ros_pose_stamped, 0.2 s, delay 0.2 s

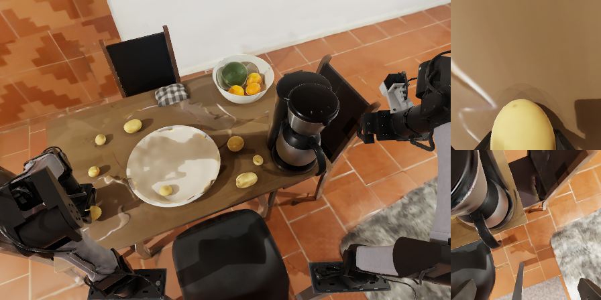R 274 -353 310, 48 0 -87, 1 -100 0, 92. L 203 454 30, -14 -3 -99, 99 3 -14, 49. Camera -127 29 848, 56 -1 -83, -3 -100 -1
right_pose: {position: {x: 0.2744, y: -0.3533, z: 0.3097}, orientation: {x: 0.968, y: 0.005, z: 0.250, w: 0.000}}
right_gripper: {position: 0.0920}
left_pose: {position: {x: 0.2034, y: 0.4535, z: 0.0304}, orientation: {x: -0.693, y: -0.718, z: 0.059, w: 0.041}}
left_gripper: {position: 0.0487}

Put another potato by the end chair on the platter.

right_pose: {position: {x: 0.2744, y: -0.3533, z: 0.3098}, orientation: {x: 0.968, y: 0.005, z: 0.250, w: 0.000}}
left_pose: {position: {x: 0.2412, y: 0.4049, z: 0.1068}, orientation: {x: -0.790, y: -0.611, z: 0.021, w: 0.039}}
left_gripper: {position: 0.0071}
